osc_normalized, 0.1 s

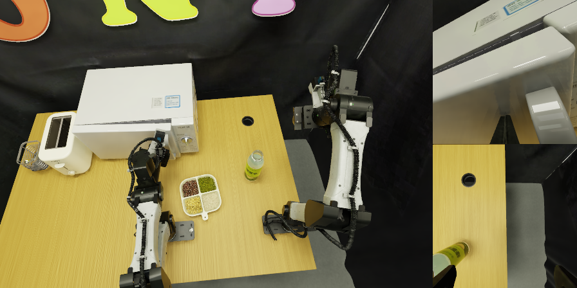R 271 -279 316, 48 -2 -88, -2 -100 1, 94. L 295 246 197, 95 0 -30, -12 -92 -38, 0. Camera -136 39 954, 47 -2 -88, -7 -100 -2

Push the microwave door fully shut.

[0.000, 0.000, 0.000, 0.000, 0.000, 0.000, -1.00, 0.014, -0.001, -0.001, 0.000, 0.000, 0.000, 1.00]
